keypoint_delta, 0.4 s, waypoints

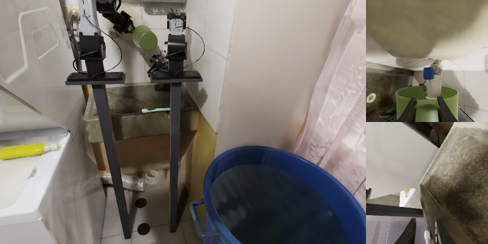R -178 418 1157, -89 32 -34, 10 84 53, 27. L -279 191 1239, 41 49 77, 54 -81 23, 29. Camera 550, 2 54 84, 100 -4 0

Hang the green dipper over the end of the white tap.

R500500500500497498501504502 L500500500508486504492511497
